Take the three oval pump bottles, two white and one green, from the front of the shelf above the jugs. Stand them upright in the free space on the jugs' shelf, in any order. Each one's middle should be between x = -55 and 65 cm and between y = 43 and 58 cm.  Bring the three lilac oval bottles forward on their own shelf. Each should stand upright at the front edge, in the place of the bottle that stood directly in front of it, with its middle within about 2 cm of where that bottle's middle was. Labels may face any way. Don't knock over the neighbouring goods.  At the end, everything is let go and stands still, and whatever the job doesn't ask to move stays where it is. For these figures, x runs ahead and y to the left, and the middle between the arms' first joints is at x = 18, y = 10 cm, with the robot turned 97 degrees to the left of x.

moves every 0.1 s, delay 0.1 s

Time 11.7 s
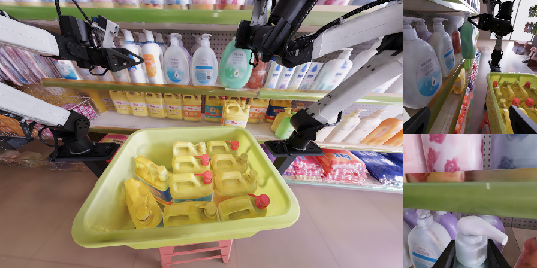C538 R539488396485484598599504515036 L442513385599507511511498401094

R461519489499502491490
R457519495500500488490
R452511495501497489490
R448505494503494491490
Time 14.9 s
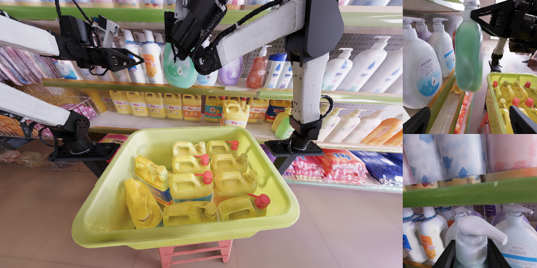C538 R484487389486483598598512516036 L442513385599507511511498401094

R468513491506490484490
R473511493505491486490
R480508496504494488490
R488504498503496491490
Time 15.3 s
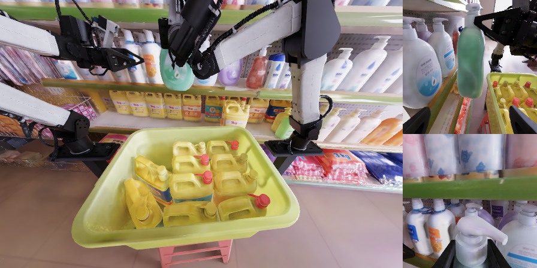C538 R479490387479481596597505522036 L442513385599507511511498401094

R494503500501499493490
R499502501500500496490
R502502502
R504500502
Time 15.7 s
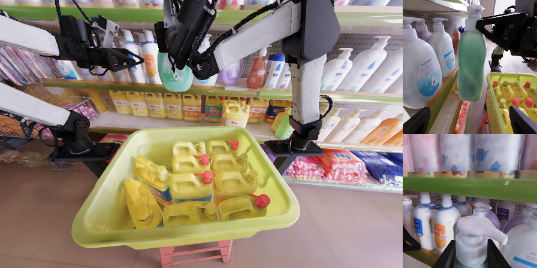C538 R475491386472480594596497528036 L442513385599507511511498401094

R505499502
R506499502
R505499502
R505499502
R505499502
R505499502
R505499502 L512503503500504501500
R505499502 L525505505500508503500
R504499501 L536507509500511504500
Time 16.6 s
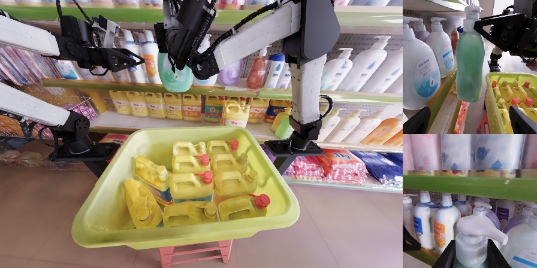C538 R475491386473481594596496527036 L444513384599507508508498400094

R504498501 L540504514502510505500
R503498500 L540503513502505505500
R502498500 L539500508503502505500
R502498500 L539497507503499504500
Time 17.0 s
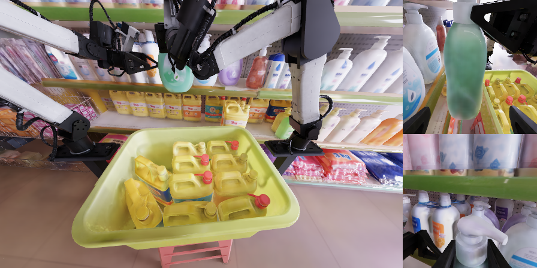C538 R475491386474481595596497526036 L457516385599512494495495400094

R502498500 L539497509503497504500
L537497511503496504500
L536495512502495503500
L524494514502495502500
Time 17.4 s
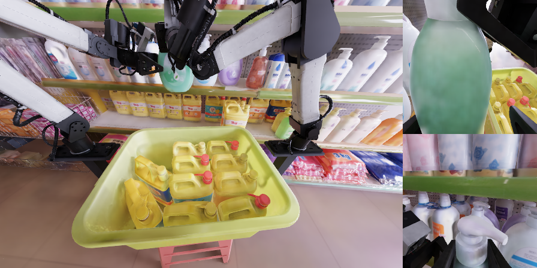C538 R475491386474481595596498526036 L469517383598518492492497400094

L513494514501495501500
L505494513501496500460
R501497500 L503494510501497499460
R501497500 L503494508500498499460
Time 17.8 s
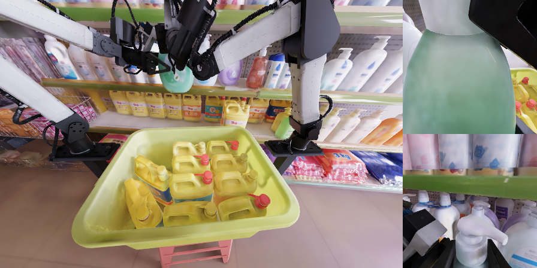C538 R475492386473481594596497527036 L473518385598520496496498400069

R501497501 L503494504500500499460
R501497501 L503494504500500499460
R500498500 L502494503500500499460
R499505499 L501488502
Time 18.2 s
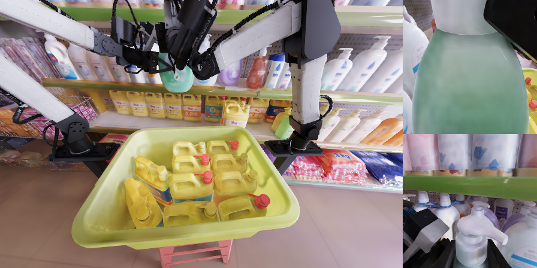C538 R476491386474481595596498526036 L474517386598520496497499400062

R499512499 L500481501
R498512499 L500482501
R496514499 L499485501
R493517499500500495490 L499488500
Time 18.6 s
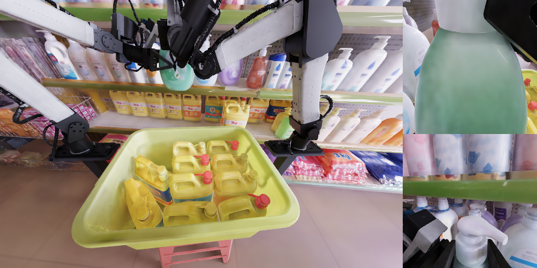C538 R477489387475479595597502526036 L474515386598521496496498400062

R492518500500500494490 L499490500
R492518500500500494490 L499490499
R492518500500500494490 L499490500
R492518499500500494518 L499490500
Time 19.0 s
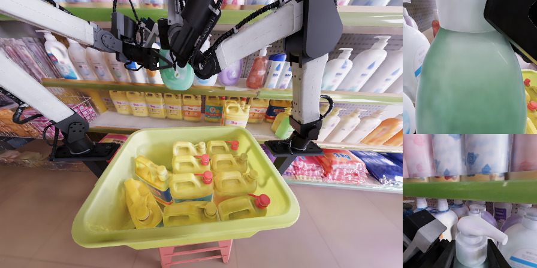C538 R478489387475479595597502526036 L474515386598521496496498400062

R492518500500500494518 L499490500
R492517500500500493516 L499491499
R493522501498502491500 L501485499507502495490
R493521501498502492500 L501484499508502495490
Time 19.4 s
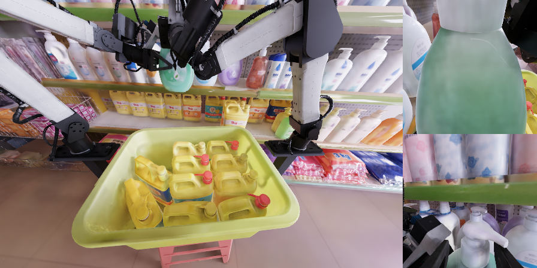C538 R478488386474477594596504528052 L474517386597523496498491400062

R493520501498502492500 L501484499508502495490
R499522495498502492506 L501485500508502495490
R505523489498502492506 L501485500508502495490
R511523483498502493500 L501485499507502495490
R517515480498502497500 L501485499507502495490
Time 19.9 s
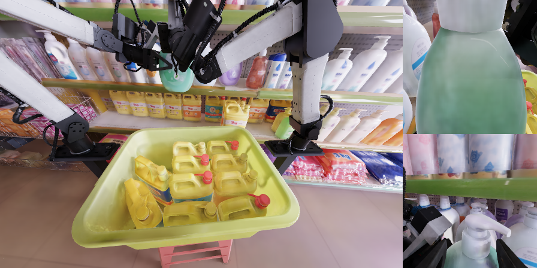C538 R477491386473478594596500528058 L474517386597523496498491400062

R518505487497503501500 L498499499507501496490
R517499495496504503500 L496514499507500496490
R515498501496505503500 L493531498505500497490
R513501502495505502500 L490547497502499499490
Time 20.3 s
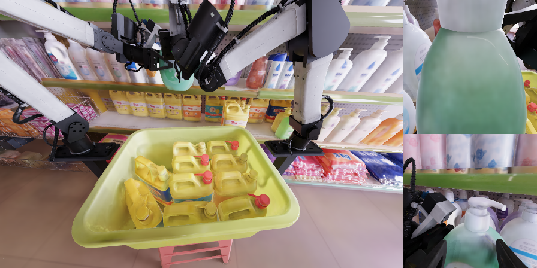C538 R478494380469477592595496531058 L474517387598520497498496400062

R511504502495505501500 L489549496
R510505502495505500500 L490546497502499500490
R509505502496504500500 L492544499503499499490
R506504501497503500500 L493544500503499499490
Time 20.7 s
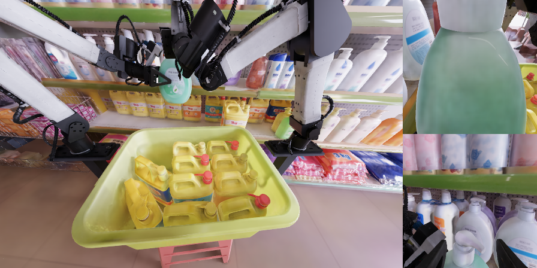C538 R480494380472478593596497528058 L471531386598522499500495400062

R511504500498502500509 L492547500
R517503500499502500509 L492550500
R521501501500501500505 L492547499
R528499503500502501500 L492547498503501499490
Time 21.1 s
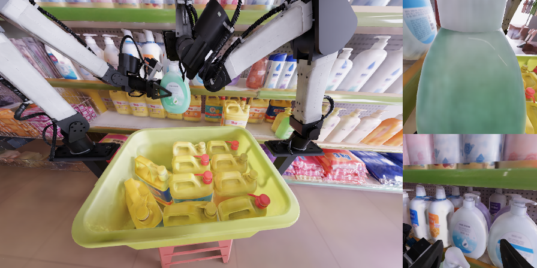C538 R484496381474481595597496526066 L469545387597522501503495400062

R534498505 L491546496503502499490
R536499506500502502500 L492544495503503499490
R533500516499504502500 L491545494503503499490
R528501525499505501500 L491546493502504499490
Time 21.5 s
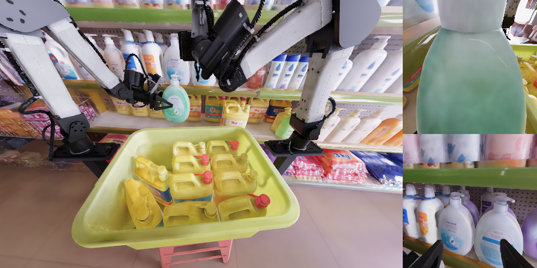C538 R495495381476481595597497524067 L468559390597523503504495400062

R524504530499506500500 L490545490502504498490
R518506536498506499500 L489544489501504499490
R510507534498505498500 L489539487501504499490
R503508530498504497500 L490533485501505499490
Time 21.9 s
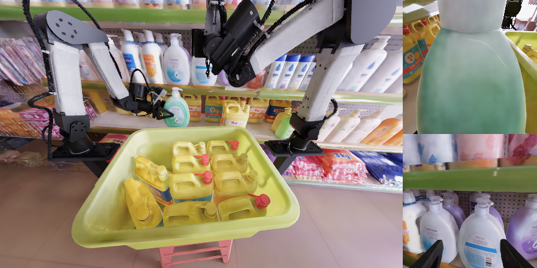C538 R505494389483482597598502517067 L467573392597524504505496400062

R499510526498502496500 L491527484501505498490
R496509519499501495500 L493520484500505498490
R496506516499500496500 L494516485500505498490
R496504514500499497500 L494514486499505499490
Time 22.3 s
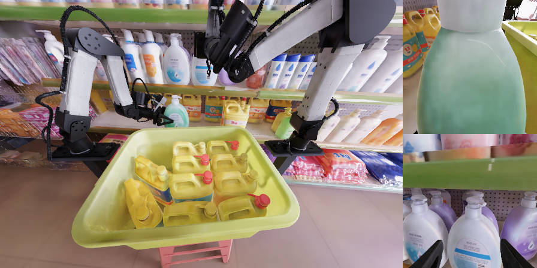C538 R507496396488485598599500512067 L465581392597524504504498400062

R496502514 L494514486499505499490
R496501513500499498500 L493515485498504500490
R495501512 L492517483496504500490
R495501512 L492517483496504501490
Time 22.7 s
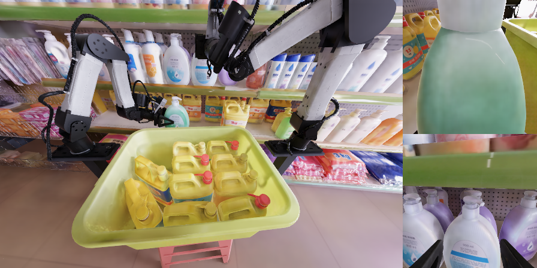C538 R508497399489486598599499511067 L466583393598522504504501400062

R496500512500499499500 L492518483495504501490
R496499511 L493515483496504501490
R495498508 L493512483495504501490
R495497506 L493510481495504501490
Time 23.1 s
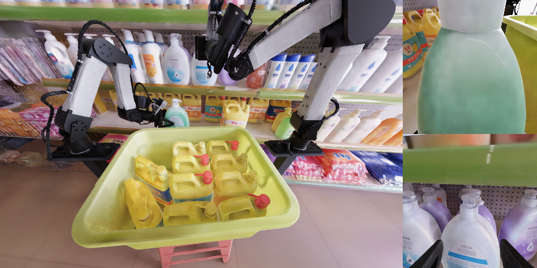C538 R508498401490487599600498510067 L465585394598522503503502400062

R495496506 L493509481495504501490
R495496506 L492509481495504501490
R495496506 L492510481494504501490
R495495504 L493510482494503501490
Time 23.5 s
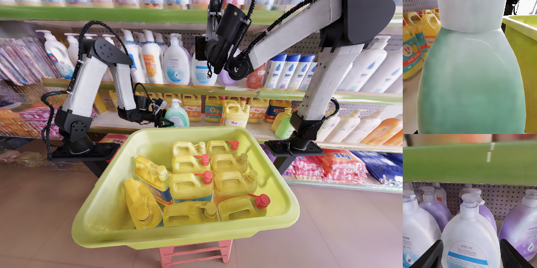C538 R508498401490487599599498510067 L465585394598521503503502400062

R496496502 L494509484494502502490
R497497501 L496507487495501502490
L498503493
L500501498
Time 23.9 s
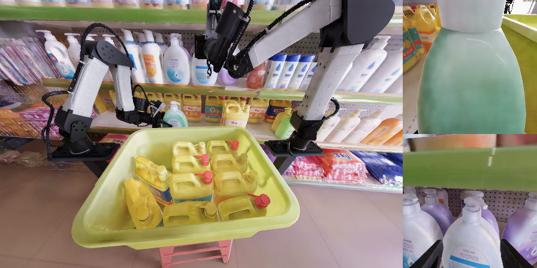C538 R507497402488486598599498512067 L464587390598522500500498400062

L500501499
hold
R499501509501501500500 L489502507499496500490
R499500519502501500500 L477502516499491501490
R498500524 L466503524499487501490
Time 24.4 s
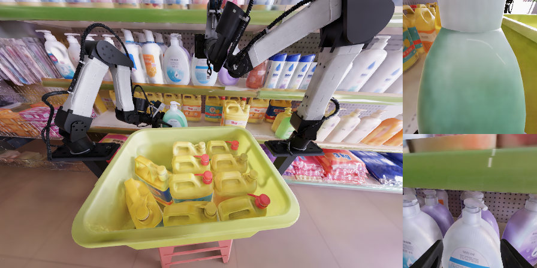C538 R507497402488486598599498512067 L463587389597522500500498400062

R494504524502500499500 L461503529500484501490
R490508519502498497500 L465502527501486501490
R487512518502498496500 L466501524501487501490
R487513518501498496500 L466501523501487501490
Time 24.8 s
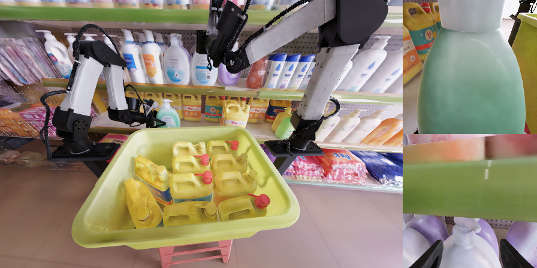C538 R509493411491483598600501509067 L450588399596523517518496402062

R488511517501498497500 L466502521501487501490
R489510517501498497500 L464502521500486500490
R489510516501498498500 L462502519500486500490
R489511516501499497500 L463502518500487500490
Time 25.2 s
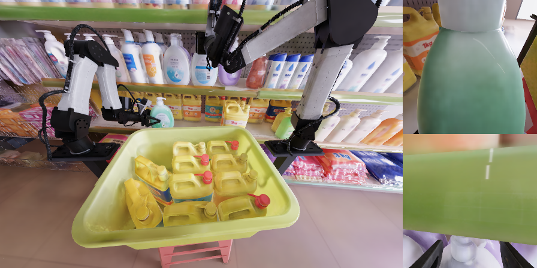C538 R508493416490481598600501510067 L439589407592524532533497406062

R490512511500499497500 L461502516500487500490
R491512506500499497500 L460502513500487500490
R492512502 L462502510500487500490
R492512501 L461502508499487500490
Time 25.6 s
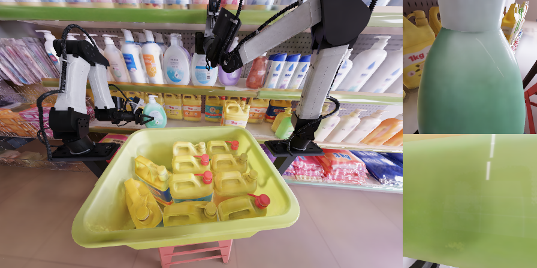C538 R507493419490480597599500510067 L425589413585524547549498413062

R493512501 L461501508500488500490
R493512502 L462501508500488500490
R494510501 L460501508500488500490
R497506500 L460501508499488500490
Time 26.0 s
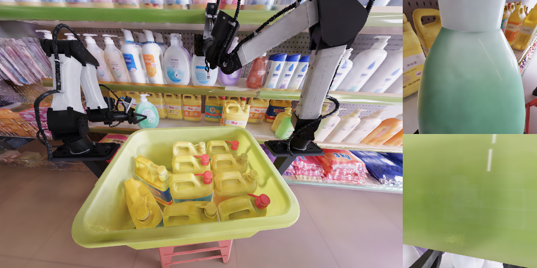C538 R506494420489480597599499511067 L414589416578524558560498420061

L462501508499488499490
R500498499500500501460 L461501508499488499490
R501498499500500501460 L459501510499488499490
R501499500500500501460 L460501511499489499490
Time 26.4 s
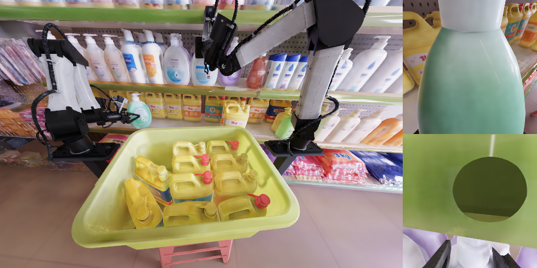C538 R505496420488480597599498512042 L399589419567524570573499431061

R501503500499501498465 L458501512499489499490
R501503500499501498466 L457501512498490498490
R501503500499501498466 L459502510498490498490
R501502500 L458502510498491498490
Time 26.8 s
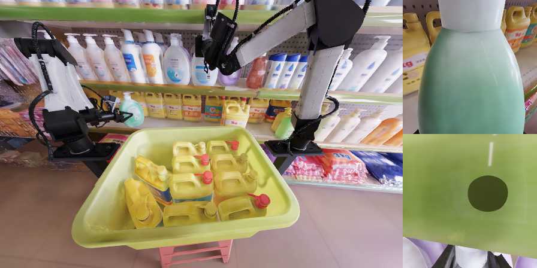C538 R505495420489480597599500512036 L385589422556524579581500442061

R501502500 L458502510498491498490
R501502500 L459502510498492498490
R501496501 L458502509498492498490
R501489500 L457503509498492498490
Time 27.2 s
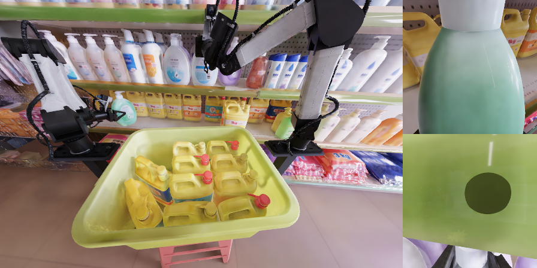C538 R505495420489480597599500511036 L372588425547523585588500452061

R501484500 L459503509498493497490
R501484500 L459504511498493497490
R502485499 L458505513498492496490
R504486499 L462505513498493496490
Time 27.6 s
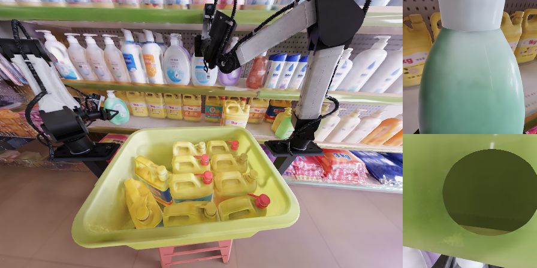C538 R505495420489482598599497511036 L358588428538523589592501460061

R504486498 L461505517498492496490
R504486499 L459505520499491495490
R504486498 L466504518499493495490
R505486499 L463504521499491496490
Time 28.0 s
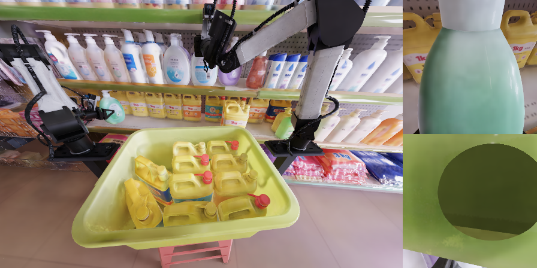C538 R504495421488482598599497511036 L348590433534522592594501465061

R505486498 L460502524500490496490
R505487498 L464501523500491497490
R505487498502500503490 L467507520499490498490
R506487498502500503490 L471512516499491498490
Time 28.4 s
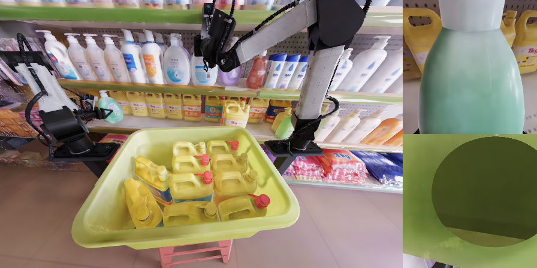C538 R504495421488483598599495511036 L341592438531520593595499469061

R505487498502500503490 L476518513499492499490
R505488498502500504490 L479519511500493500490
R505488498502500504490 L482511510501493501490
R504486498503500505490 L482504511503494503490
